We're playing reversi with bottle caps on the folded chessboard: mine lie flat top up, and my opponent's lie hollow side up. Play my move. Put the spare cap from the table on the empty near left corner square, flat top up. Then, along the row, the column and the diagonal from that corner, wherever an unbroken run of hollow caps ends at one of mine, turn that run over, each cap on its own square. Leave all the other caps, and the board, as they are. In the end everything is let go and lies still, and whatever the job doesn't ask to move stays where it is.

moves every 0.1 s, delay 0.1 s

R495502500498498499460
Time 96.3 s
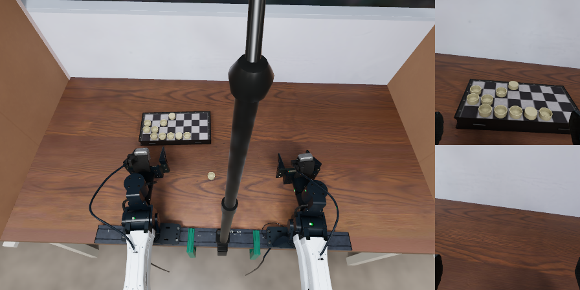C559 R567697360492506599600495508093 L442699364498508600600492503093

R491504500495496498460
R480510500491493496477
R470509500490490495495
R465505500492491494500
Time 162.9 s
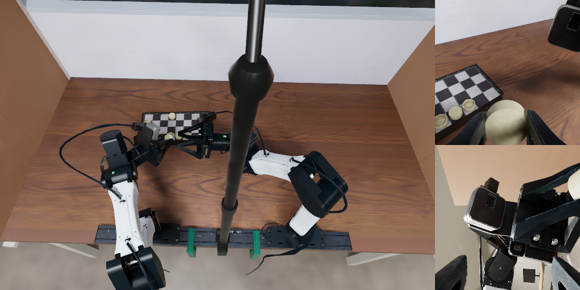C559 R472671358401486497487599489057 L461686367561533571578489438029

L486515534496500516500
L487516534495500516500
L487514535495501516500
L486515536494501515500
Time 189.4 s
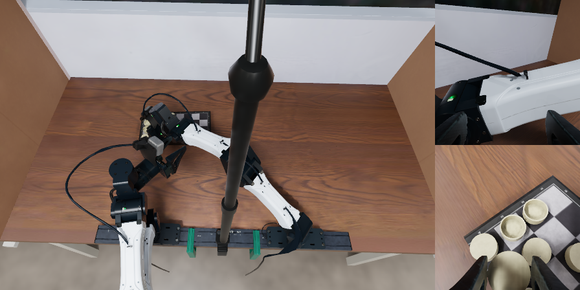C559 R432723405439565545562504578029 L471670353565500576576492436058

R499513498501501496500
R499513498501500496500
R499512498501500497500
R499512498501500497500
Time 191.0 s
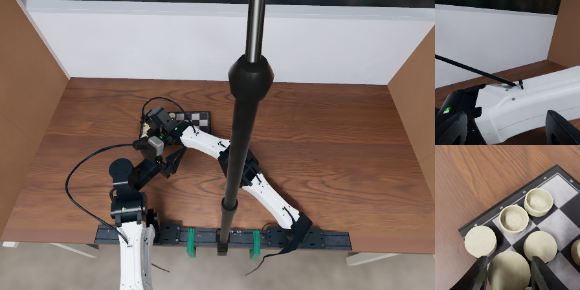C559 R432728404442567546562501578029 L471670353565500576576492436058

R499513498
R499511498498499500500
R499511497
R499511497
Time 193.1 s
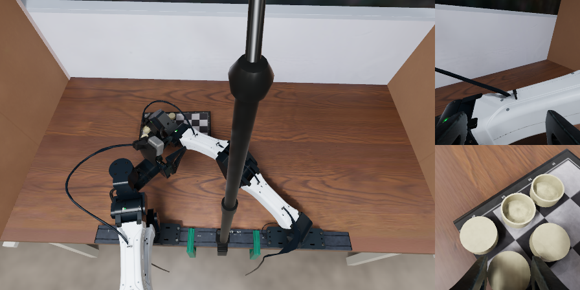C559 R432733404442568544561501579029 L471670353565500576576492436058

hold
hold
R500499500500500500514
R500499500500500500514
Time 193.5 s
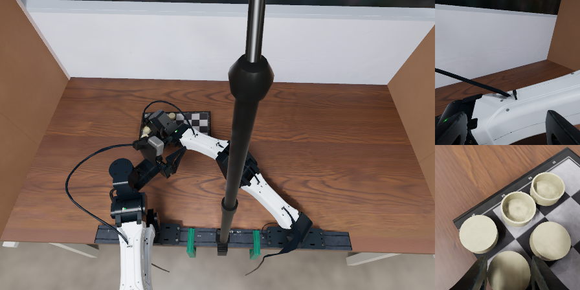C559 R432734404442568544561501579031 L471670353565500576576492436058

R500499500500500500508
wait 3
R499489501501500501500
R498480501502500503500
R498470502503500504500
R497460502504500506500
R497453503505499506500
R496446503506499507500
R500445503506494507500
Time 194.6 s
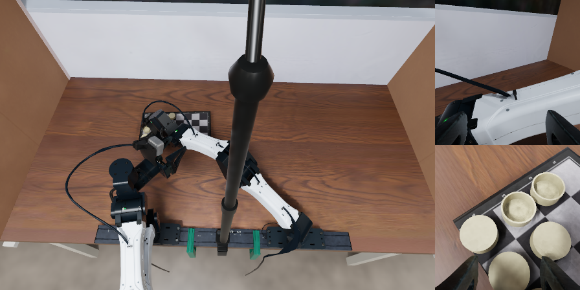C559 R432733404442568544561502579042 L471670353565500576576492436058

R504446503506489506500
R512457503506484503500
R520471505505482501500
R520478507504486500500
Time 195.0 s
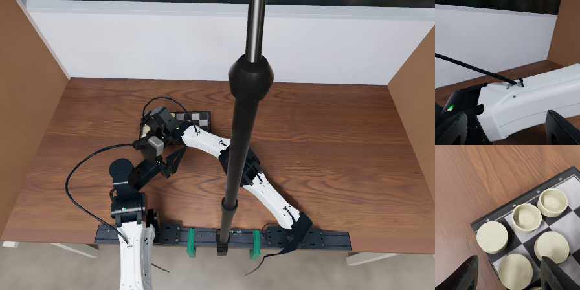C559 R432728402436567538553502585042 L471670353565500576576492436058

R516482504504486500500
R510480500504486501500
R509481498504486501500
R508480500504488501500
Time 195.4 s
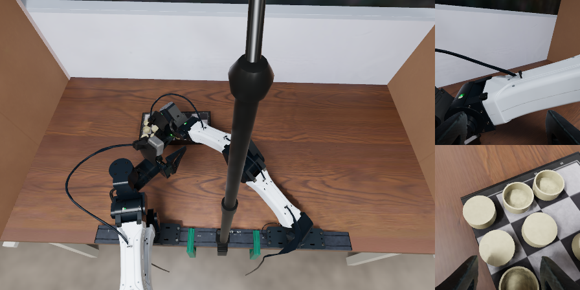C559 R437731403434569529542502591042 L471670353565500576576492436058

R507482502504489500500
R506483503503489500500
R502482504504489501500
R499482507505490503500
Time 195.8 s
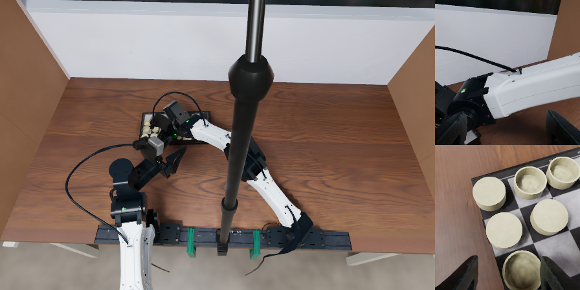C559 R439732401433571522533502594042 L471670353565500576576492436058

R500492506503493502500
R502501505502495500500
R502501505501497500500
R502496506502498500500
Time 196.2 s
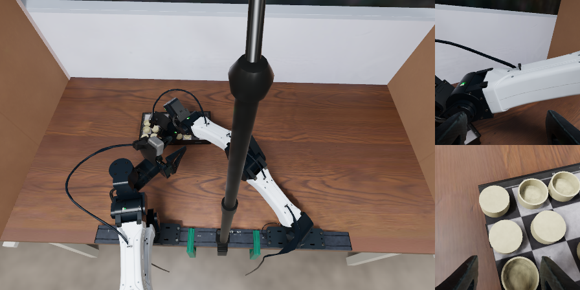C559 R439731401431570518527501596042 L471670353565500576576492436058

R501491507502498501500
R501489507503498502500
R501490507503499502500
R502493507
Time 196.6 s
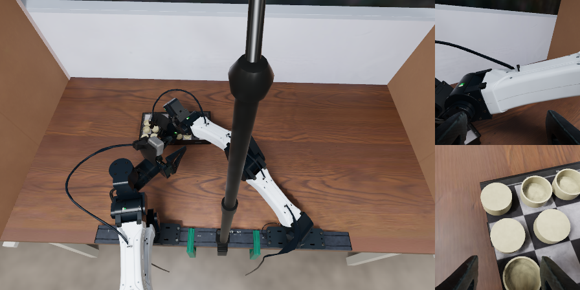C559 R438731401431571517526501597042 L471670353565500576576492436058

R502493506
R501493505
R499493502
R498493501
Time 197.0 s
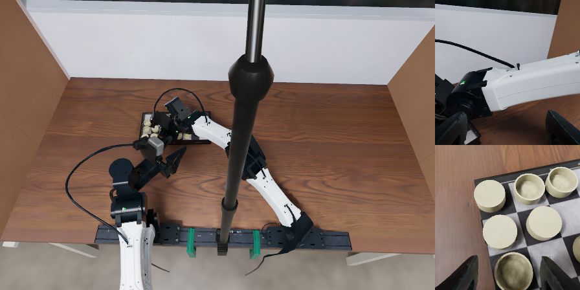C559 R440731402431571518525500597042 L471670353565500576576492436058

R498494500
R498494500
R499495500
R499495500
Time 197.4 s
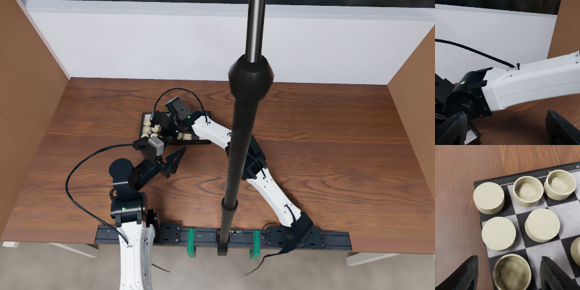C559 R439731403431570518525499597042 L471670353565500576576492436058

R499495500
R499496500
R499497499
R500497499
R500497499
R500497500
R500498499
R500497499
R500498500
R500498500
R500498500
R500498500
R500498500
R501501500
R502503501500501499500
R502507501499501498500
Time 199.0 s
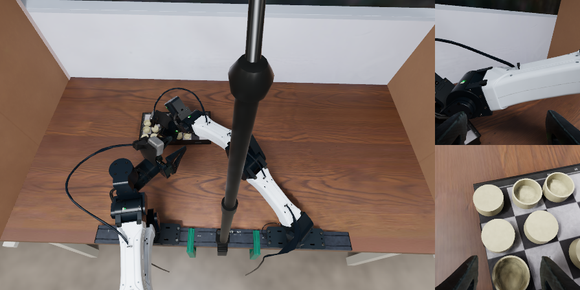C559 R439730403431570519525499597042 L471670353565500576576492436058

R503510501499501497500
R502511501499501497500
R502513502
R502516502
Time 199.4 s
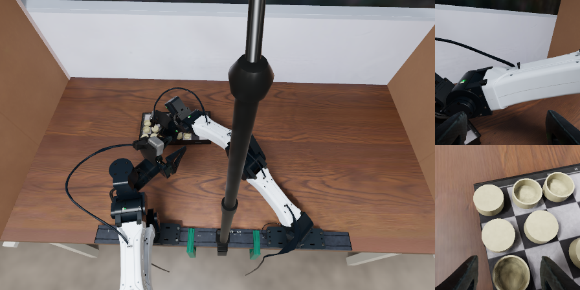C559 R439730403431570519525499597042 L471670353565500576576492436058

R502518501499501497500
R502520501499501497500
R502520502499501497500
R502520502499501497500
R502520501499501497500
R502520501499501497500
R502520501499501497500
R503520501499501497500
R503520501499501497500
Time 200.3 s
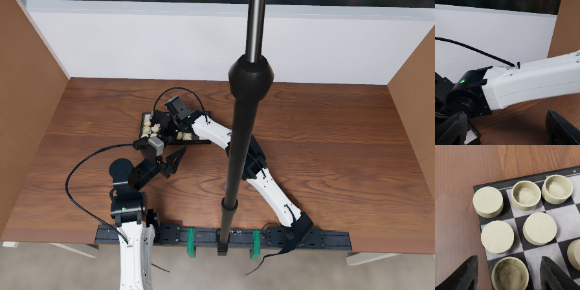C559 R439730403430569519525499597042 L471670353565500576576492436058

R503518500498501497500
R502512500
R501505500
hold
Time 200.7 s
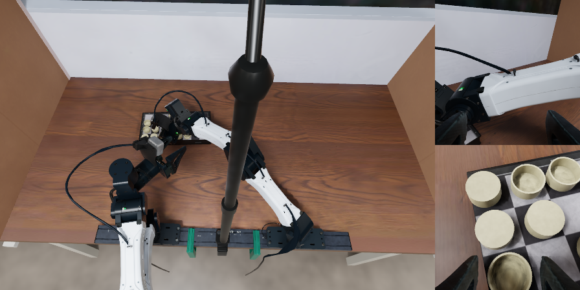C559 R439735403432571518526500597042 L471670353565500576576492436058

R500497500
R500497500
R500497500
R500496500
R500496500
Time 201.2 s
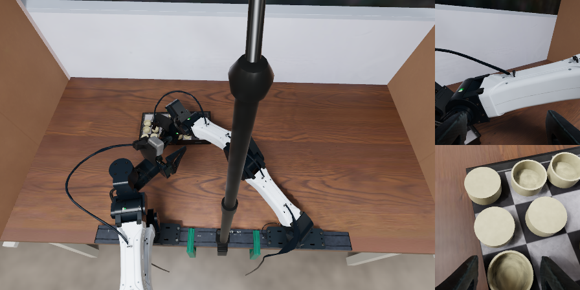C559 R440736403433572518526500597042 L471670353565500576576492436058

R499496501
R499496500
R499496501
R500498500
R500498500
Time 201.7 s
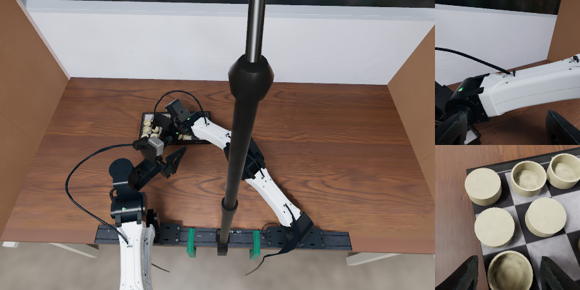C559 R440735403433572518526500597042 L471670353565500576576492436058

R500499500500500500495
R500499500500500500495
R500499500500500500492
R500499500500500500492
R500499500500500500492
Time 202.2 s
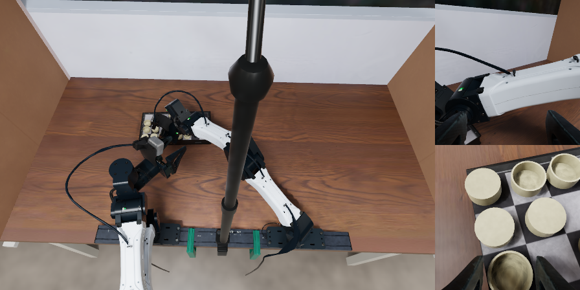C559 R440735403433572518526500597033 L471670353565500576576492436058

R500499500500500500492
R500500500500500500492
R500499500500500500495
R500499500500500500495
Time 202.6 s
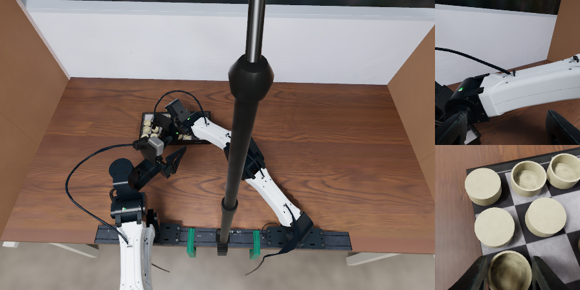C559 R440735403433572518526500597030 L471670353565500576576492436058

R500499500500500500506
R499489501502500502500
R498479502503500503500
R498470502504500504500
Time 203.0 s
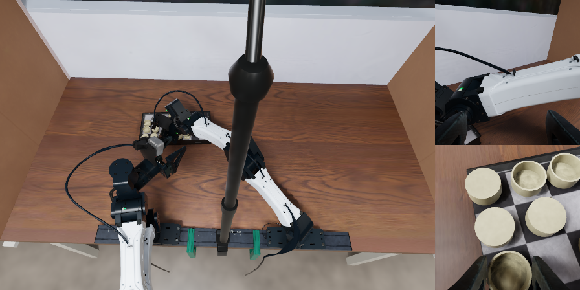C559 R440735403433572518526500597030 L471670353565500576576492436058

R497460503505500506500
R496452503505500507500
R496448503505500508500
R499450500498501511500
R501452496491502513500
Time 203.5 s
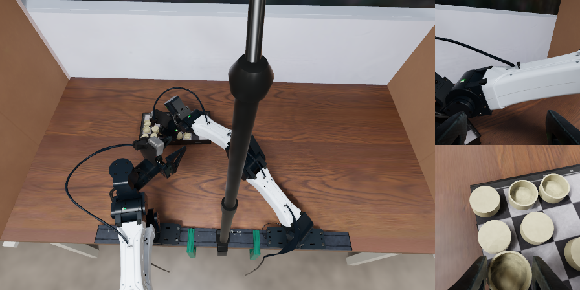C559 R439729404431569520526498596030 L471670353565500576576492436058

R508455490484503515500
R513460483479503515500
R519462475475503514500
R521461469474502514500
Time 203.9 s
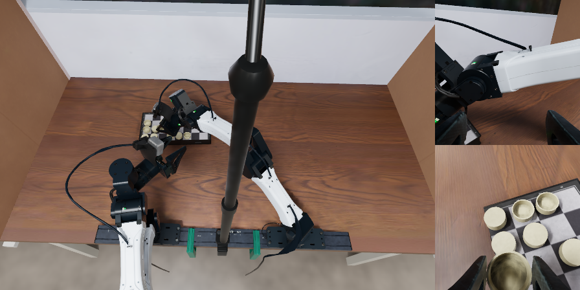C559 R442719402423562515530514594030 L471670353565500576576492436058

R514467475481501511500
R515466474481501511500
R518466472479501512500
R517474476482500509500
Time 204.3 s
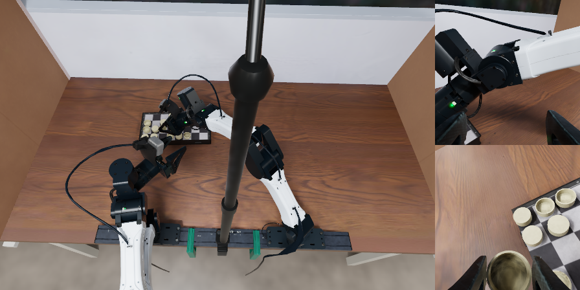C559 R447710396417555507531535588030 L471670353565500576576492436058

R519469476481501510500
R521466473480501511500
R517473475482500509500
R518469474481500510500
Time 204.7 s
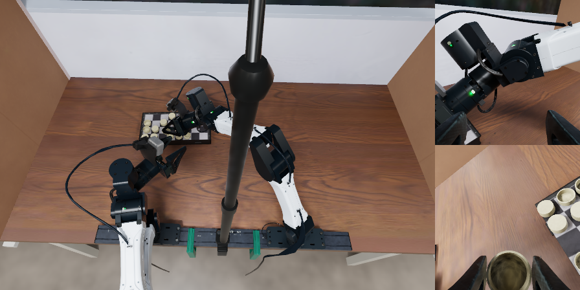C559 R452703390412548500529553579030 L471670353565500576576492436058

R521469471479501510500
R519476475482500508500
R520472475481500509500
R522470472479501510500
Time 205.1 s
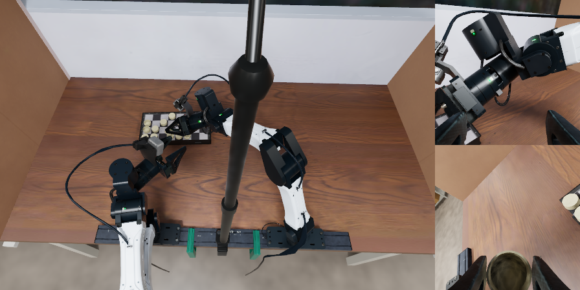C559 R457696385408539496525568569030 L471670353565500576576492436058

R520478475481500507500
R521475473479500507500 L500499500499500501500
R523474472478500509500
R520481476481500507500 L500498500
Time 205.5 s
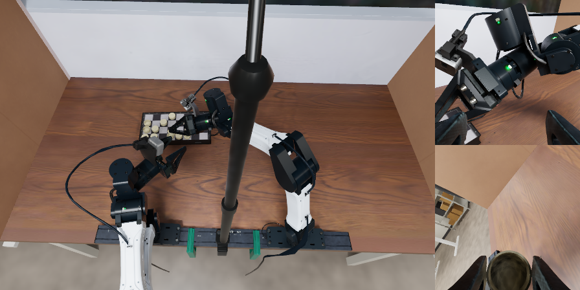C559 R462688379404528493519580557030 L471671353565501576576491436058

R521479474479500506500 L500495500
R523477471477500507500 L500495500500501501500
R520482476481500506500 L500496500
R520481475479500506500 L500497500499501501500
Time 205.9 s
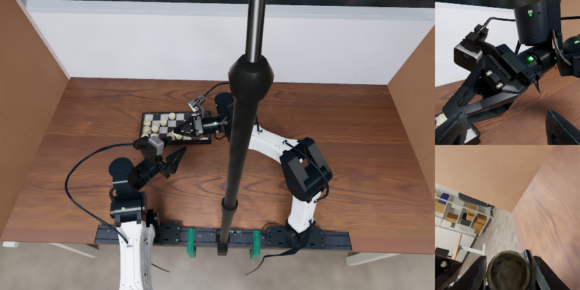C559 R466682373402518492513589544030 L471670353565501576576491436058

R519483475478501506500
R517488477479500504500 L500498500
R513489478478500505500 L500499500499500501500
R510491479479501506500
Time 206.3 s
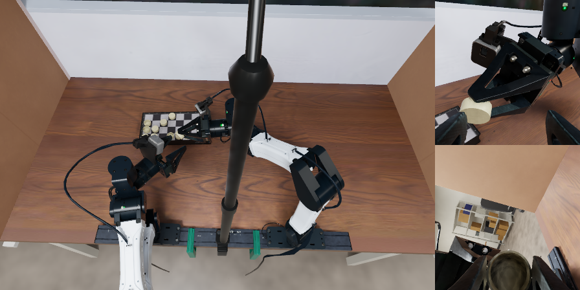C559 R471674367401506491504596528030 L471670353565503576576491435058

R509496480479501504500
R504498483477501504500
R500497484479501505500
R498500486479502505500
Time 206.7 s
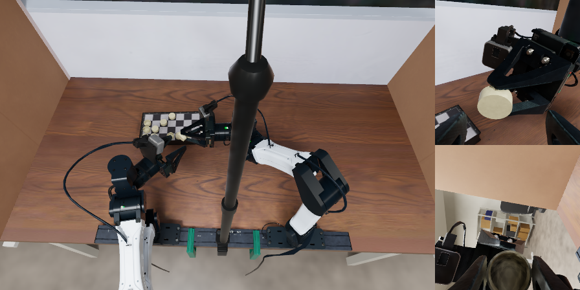C559 R473670363400496491495599512030 L471670353565503576576492435058

R497503488480503504500
R496504490481503503500
R497505493484503502500
R498506495489503501500
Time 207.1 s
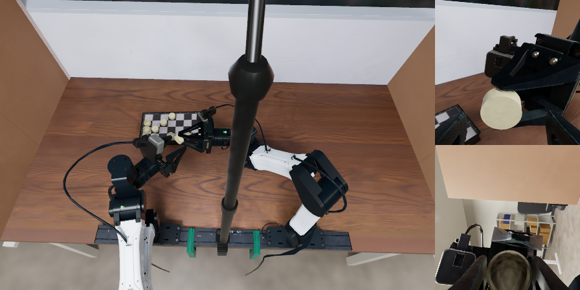C559 R472669359401489493489599496030 L471670353565504576576492435058

R498506495493502500500
R499507495496502500500
R500506495
R500507496
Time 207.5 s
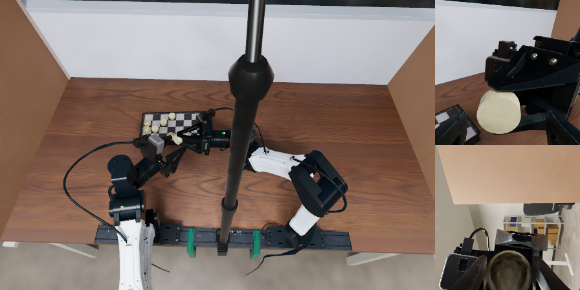C559 R471669359401487495488599490030 L471670353565504576576492435058

R501507496
R501507495
R501507495
R500504496
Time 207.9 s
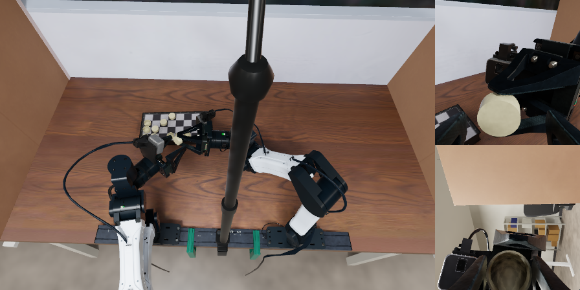C559 R471670358401487496488599489030 L471670353565504576576491435058

R501500498
R501498499
R501498499
R501498499
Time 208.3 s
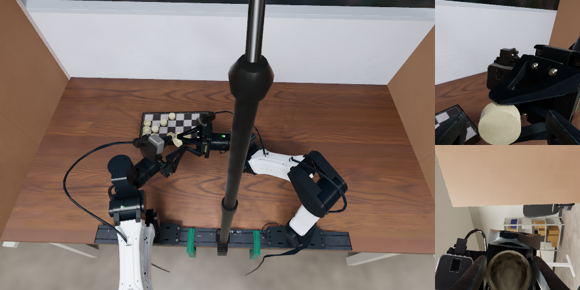C559 R471671358401488497488599488030 L471670353565504576576491435058

R501498499
hold
hold
hold
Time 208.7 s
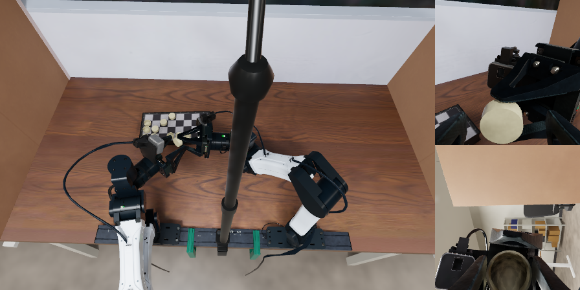C559 R471671358401487497488599489030 L471670353565504576576491435058

hold
L500500500500500500495
L500500500500500500495
L500500500500500500492
L500500500500500500492
L500500500500500500492
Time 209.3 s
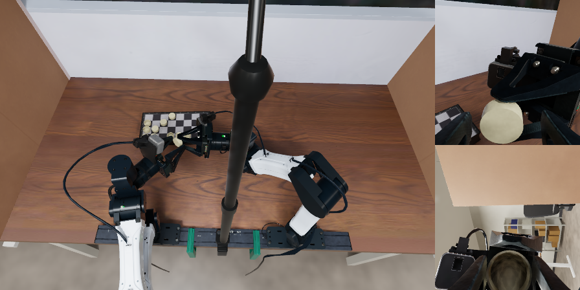C559 R471671358401487497488599489030 L471670353565504576576491435049

L500500500500500500492
L500500500500500500492
L500500500500500500492
L500500500500500500492
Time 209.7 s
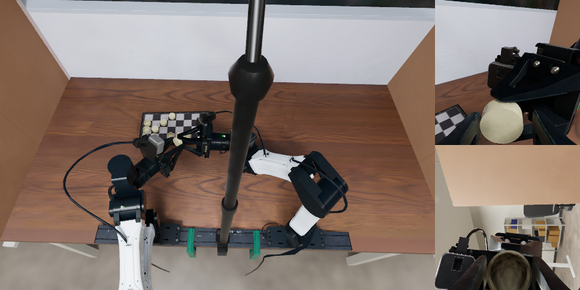C559 R471671358401487497488599489030 L471670353565504576576491435037

L500500499500501500492
L501499498500501500492
L502499498500502500492
L502499498500502500495
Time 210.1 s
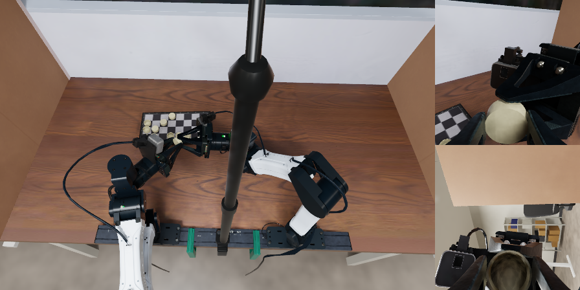C559 R471671358401487497488599489030 L471670354564504577577491436030

L502500498500502500495
L502500498500502500506
L502500498
L502500499
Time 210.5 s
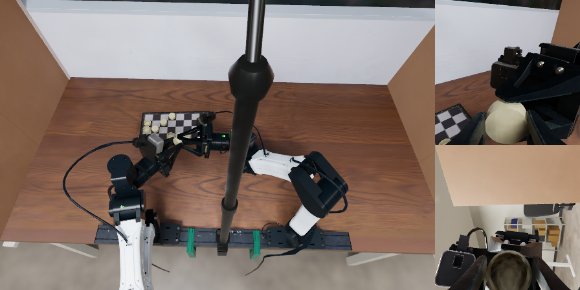C559 R471671358401487497488599489030 L471670354565504576576491436030

L502500499
L502500499
L502500499
hold
R500500500500500500529
R500500500500500500529
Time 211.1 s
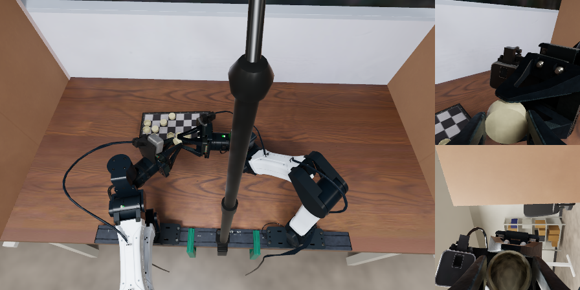C559 R471671358401487497488599489030 L471670354565504576576491436030

R500500500500500500515 L498500501
L496500503500496500500
L496500503500496500500
L496500504500496500500
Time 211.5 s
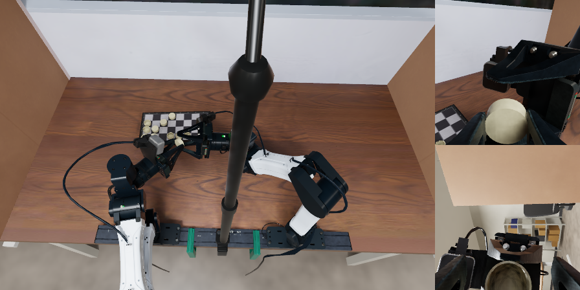C559 R471671358401487497488599489058 L472670353567504574574491433030

L494499499500497500500
L492498495
L490499493499500503500
L492499490499503506500
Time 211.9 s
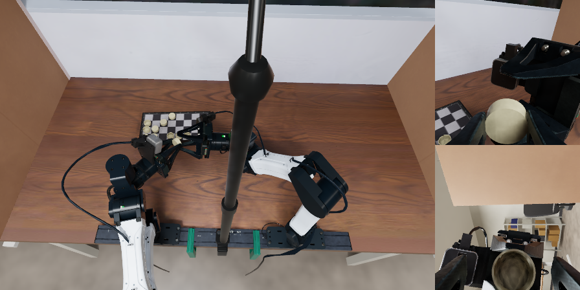C559 R471671358401487497488599489058 L469671353564506577577489437030

L493503495497506511500
L492508501496508514500
L490514511498508517500
L489518517500509519500
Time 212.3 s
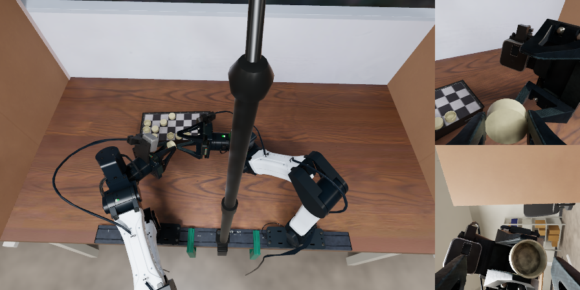C559 R471671358401487497488599489058 L465674353564520574577486438030

L489522522499508519500
L487525526498506519500
L487527527497505519500
L487529527495505518500
